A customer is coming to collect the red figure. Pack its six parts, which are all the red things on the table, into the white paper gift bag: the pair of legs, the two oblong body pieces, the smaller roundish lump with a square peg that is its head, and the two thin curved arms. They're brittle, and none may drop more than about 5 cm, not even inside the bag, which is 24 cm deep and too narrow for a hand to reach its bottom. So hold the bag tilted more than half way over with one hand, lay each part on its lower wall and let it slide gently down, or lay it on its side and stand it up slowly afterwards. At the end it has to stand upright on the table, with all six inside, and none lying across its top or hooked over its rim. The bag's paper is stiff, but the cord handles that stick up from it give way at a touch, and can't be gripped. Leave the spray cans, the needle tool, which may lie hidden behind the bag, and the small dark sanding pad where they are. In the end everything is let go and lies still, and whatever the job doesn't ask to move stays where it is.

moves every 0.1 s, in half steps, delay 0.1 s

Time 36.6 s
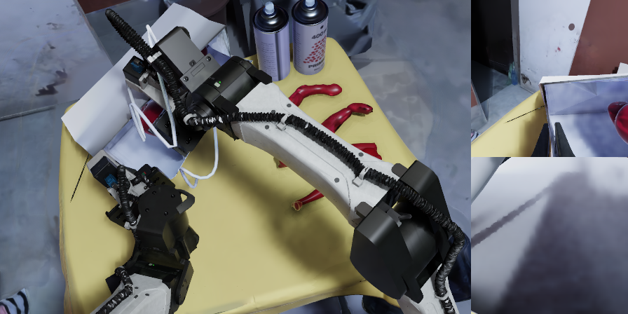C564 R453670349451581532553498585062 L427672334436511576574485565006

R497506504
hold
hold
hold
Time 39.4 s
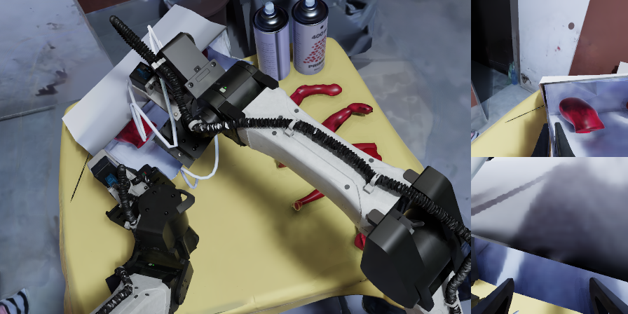C564 R458668344453582532554498584081 L427672334436511576574485565006

R588480446502510502509
R581506459502512502500
R579514470504516503500
R580514477505518505500
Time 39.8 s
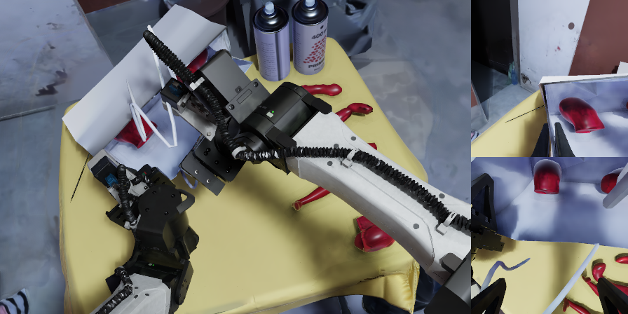C564 R471666333455583532556499583094 L427672334436511576574485565006

R553496488507514507500
R553496490509514508500
R560500487509514508500
R576516476507518505500
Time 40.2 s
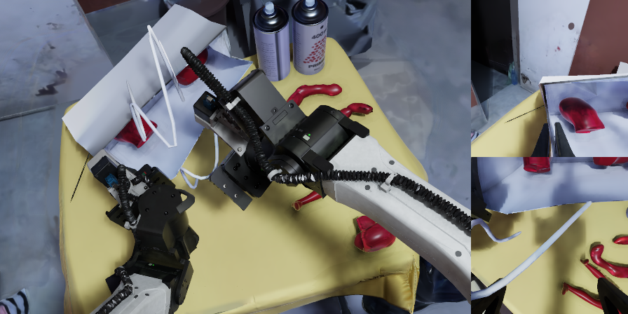C564 R481669329457583535561498579094 L427672334436511576574485565006

R558504485507514505500
R554504486509516508500
R558510487509518508500
R576524476507520505500
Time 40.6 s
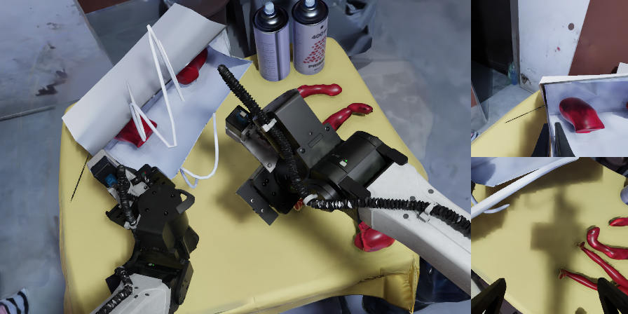C564 R491673325459583538566498575094 L427672334436511576574485565006

R558512485507516505500
R554510486507518505500
R556518486507522505500
R572532477505526505500
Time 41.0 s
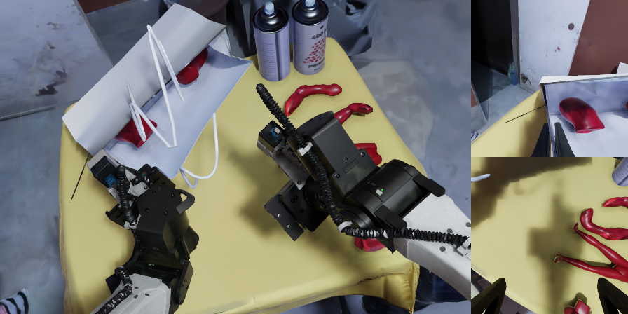C564 R500677321461582542571498570094 L427672334436511576574485565006

R558522485505520505500
R556520486507522505500
R558524487507524505500
R570538477506530503500
